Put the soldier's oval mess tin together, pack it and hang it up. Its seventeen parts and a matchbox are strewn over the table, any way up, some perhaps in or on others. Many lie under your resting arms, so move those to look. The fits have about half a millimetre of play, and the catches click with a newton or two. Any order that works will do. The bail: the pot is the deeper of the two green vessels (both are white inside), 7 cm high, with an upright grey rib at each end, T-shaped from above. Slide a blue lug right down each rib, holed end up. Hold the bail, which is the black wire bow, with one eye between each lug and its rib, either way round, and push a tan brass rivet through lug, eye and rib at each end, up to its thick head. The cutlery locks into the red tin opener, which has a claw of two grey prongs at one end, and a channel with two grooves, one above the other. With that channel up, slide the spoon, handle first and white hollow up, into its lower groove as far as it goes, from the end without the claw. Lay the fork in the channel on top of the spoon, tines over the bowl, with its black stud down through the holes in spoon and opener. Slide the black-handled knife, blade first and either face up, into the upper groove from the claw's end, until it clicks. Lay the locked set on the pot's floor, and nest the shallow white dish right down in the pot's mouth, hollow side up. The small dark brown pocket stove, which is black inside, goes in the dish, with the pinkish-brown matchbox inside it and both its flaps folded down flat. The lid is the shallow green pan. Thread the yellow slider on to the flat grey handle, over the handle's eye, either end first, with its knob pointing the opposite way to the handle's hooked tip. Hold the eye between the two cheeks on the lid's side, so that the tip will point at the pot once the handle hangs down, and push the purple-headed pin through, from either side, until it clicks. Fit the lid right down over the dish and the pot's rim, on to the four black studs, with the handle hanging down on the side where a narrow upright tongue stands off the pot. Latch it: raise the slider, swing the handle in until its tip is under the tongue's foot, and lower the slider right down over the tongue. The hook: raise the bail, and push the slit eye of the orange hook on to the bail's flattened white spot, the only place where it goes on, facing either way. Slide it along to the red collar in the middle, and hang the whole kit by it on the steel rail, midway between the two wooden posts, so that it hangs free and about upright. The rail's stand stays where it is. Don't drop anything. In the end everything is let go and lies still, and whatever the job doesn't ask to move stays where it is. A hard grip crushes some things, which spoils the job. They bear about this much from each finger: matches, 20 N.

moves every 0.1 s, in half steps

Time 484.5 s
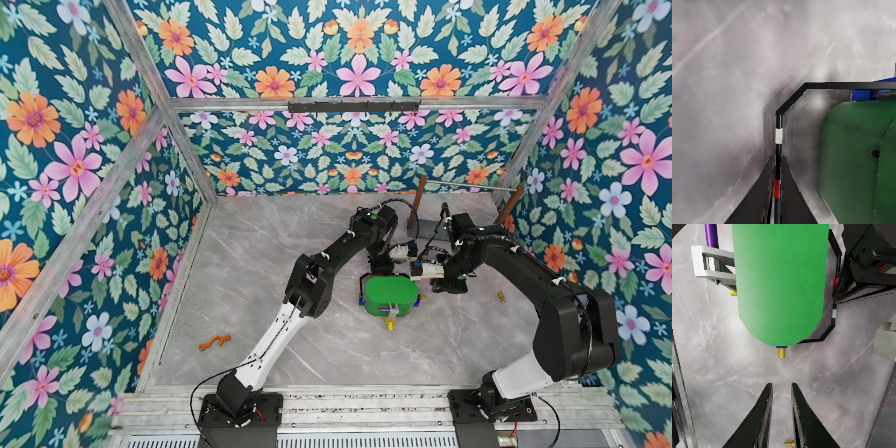C551 R569697347472596502502499600020 L544719372540590485498484401006

R500482500 L499498502
R498486500 L499498502
R499488502
R499488504 L497498503
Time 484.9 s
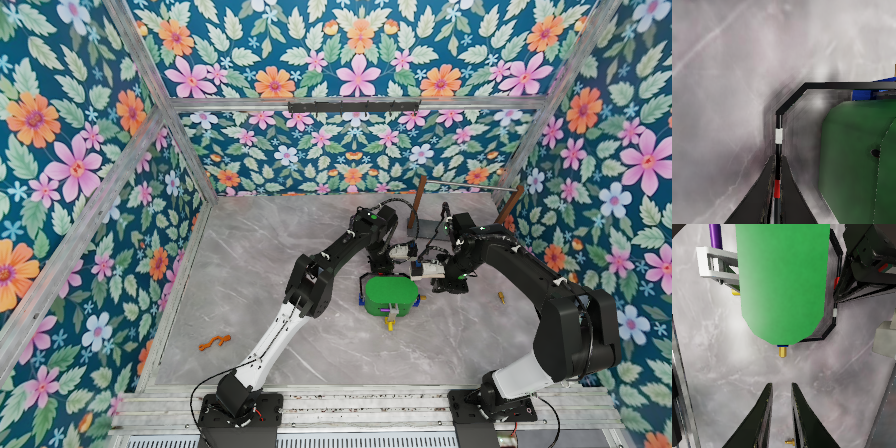C551 R569696347472596501502499600020 L543719372540590485498484401006

R497488505 L499498502
R497490505
R497494503
hold
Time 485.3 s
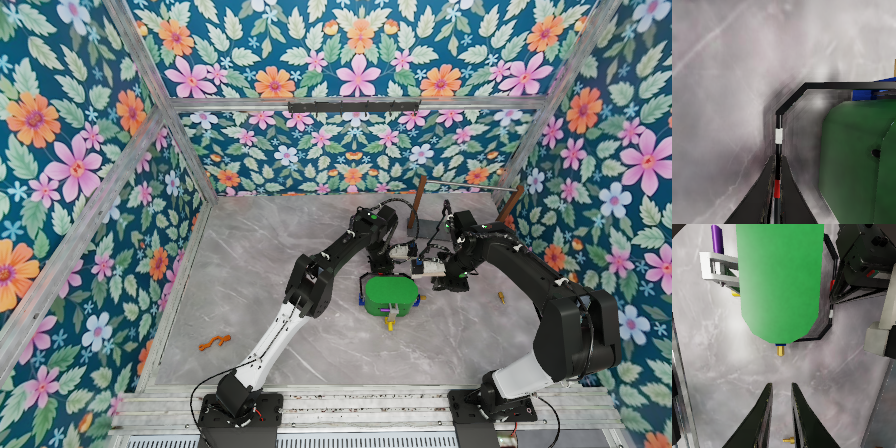C551 R569695347471596502502499600020 L543719372540590485499485401006

hold
hold
hold
hold
L499498502500498502514
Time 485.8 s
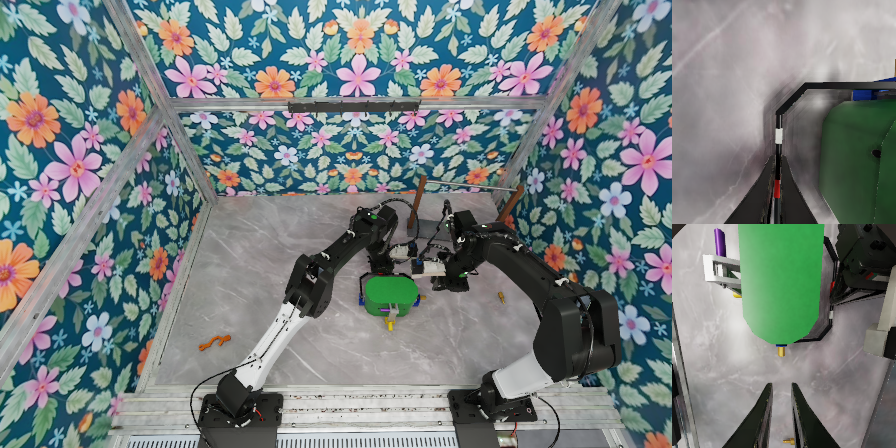C551 R568695347471596502501499600020 L543719372540591485499485401006

L499498502500498502513
L499498502500500500511
hold
L501504494
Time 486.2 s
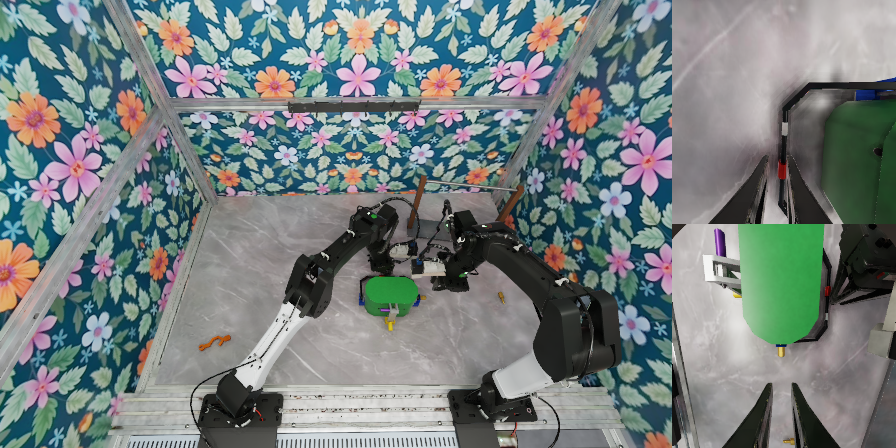C551 R568695347471596502501499600020 L543718373539591487499487401018

L503504493
L503504493
L501504494
L501504496
L501504496
L501504496
L501504496
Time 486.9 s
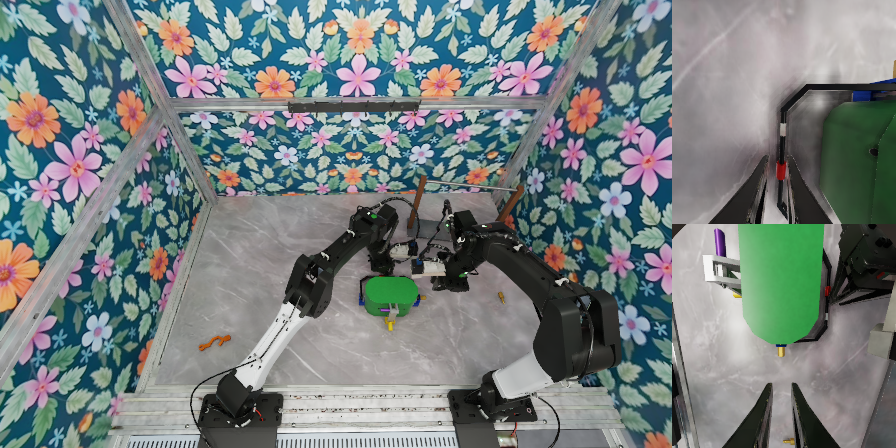C551 R568695347471596502501499600020 L544718373540591487499486401018

L500504498
L500504498
L498506499
L500504498
L498504500
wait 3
R523506503498516499500 L490486500501500504500
R545514506495532495500 L478470503
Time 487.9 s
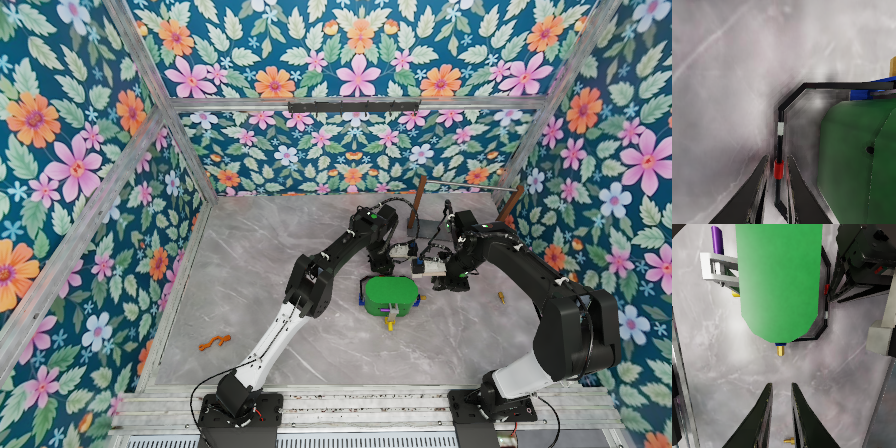C551 R569695347471596502502499600020 L543718372540591486499485401018

R555518508492540494500 L456454498501490504500
R554522502492540492500 L437444494503482503500
R549526497492536492500 L423426497506474501500
R549528497492536492500 L431404514518466496500
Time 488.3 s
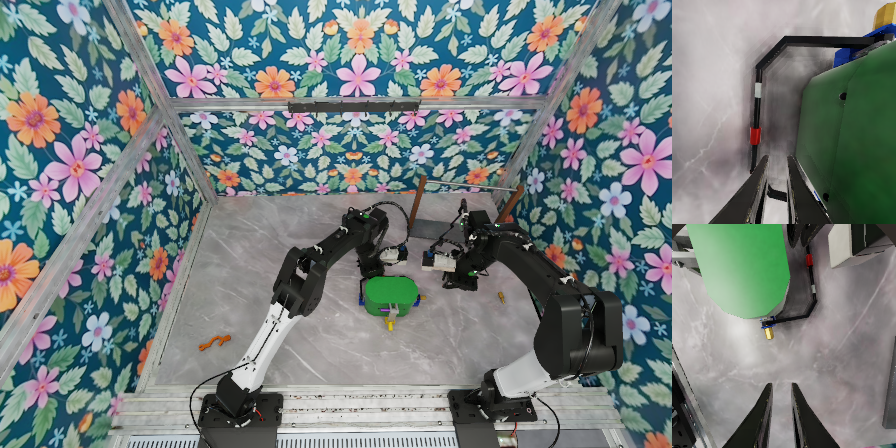C551 R577696350473596505522501598020 L534717366534592479504476403018

R551526498492538492500 L434410517521462495500
R551524498491538490500 L432432508518460500500
R551526498491538490500 L427448503515458503500
R551528496489536490500 L425452503513458503500
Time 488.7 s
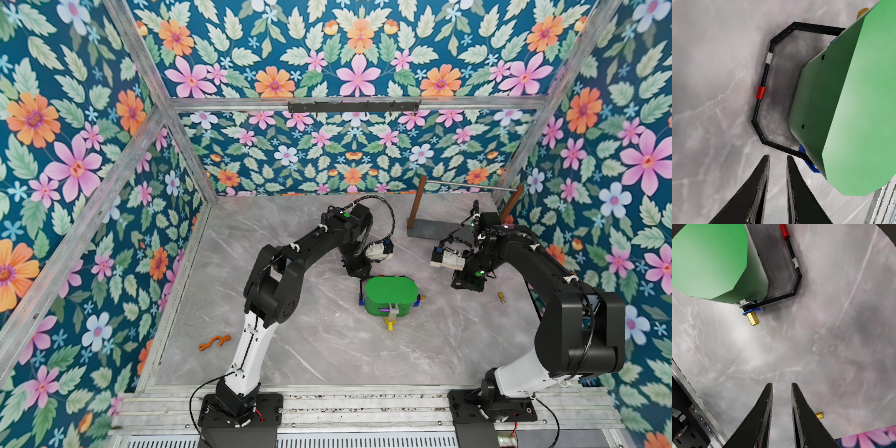C551 R584698351476597507539503592020 L522707363536593489521481404018

R551530496489536490500 L425450503513458503500
R551528496489536490505 L421446504515458503500
R551528496489538490505 L419448498514456505500
R550528494490536492500 L419450496514458505500
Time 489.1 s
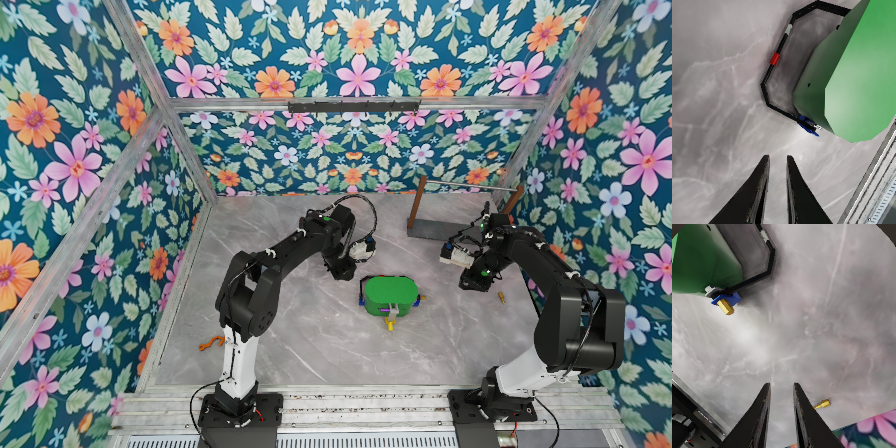C551 R593701352480598508557505582024 L509701359535594498541483411018

R552528494490538492500 L417452495512458507500
R552528494489538490500 L414454493512456507500
R550528494489536490500 L414456491510458508500
R549528497489536490500 L411458490510456508500
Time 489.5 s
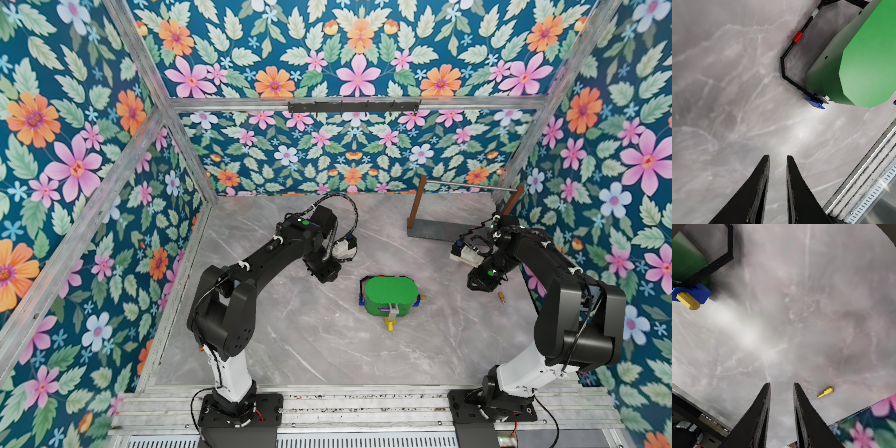C551 R600703353484598507571506570024 L496695356532595506558486420018

R551526498491536490500 L409458488508456508500
R551524498491536490500 L408462483506458509500
R551520500493538489500 L407462479506458509500
R552520502493538489500 L406464475505458511500
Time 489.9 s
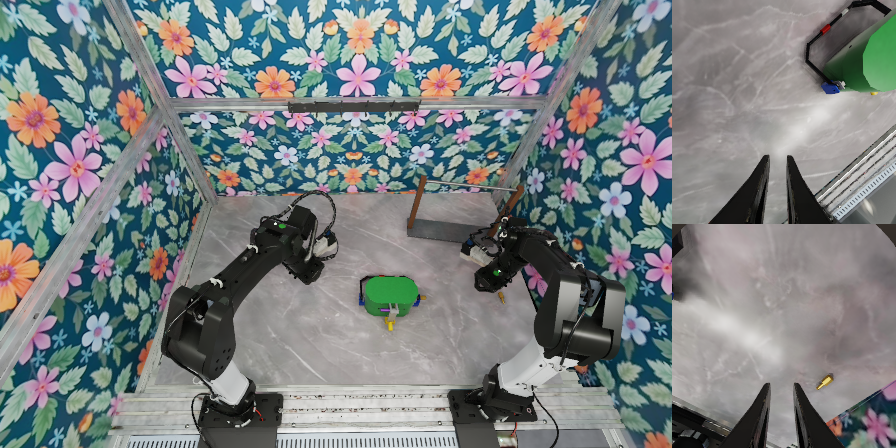C551 R607706353487599506581507558024 L485691354528595513571488431018

R550518505493538489500 L406464475505458511500
R553516506493538489500 L405466473503458512500
R554514510495538489500 L403468471503458512500
R553512508495536489500 L404470469503458512500
